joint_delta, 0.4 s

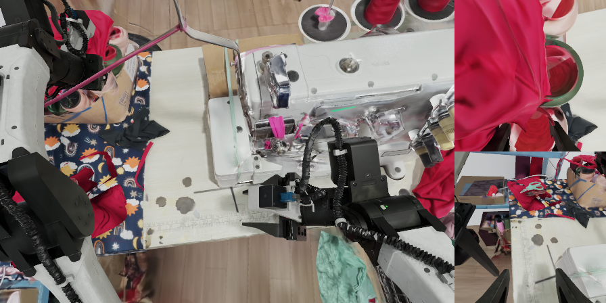R joints 11 77 45 -30 -60 -65, 242 6 150, 6 90 -44, 100 -2 10, 49. L joints 20 133 126 -56 12 21, 536 344 123, 49 -5 -87, -8 -100 1, 39. Camera 133 36 649, 40 2 -92, 2 -100 -1

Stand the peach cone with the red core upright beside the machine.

R575476428708477816501 L510430481472496485461
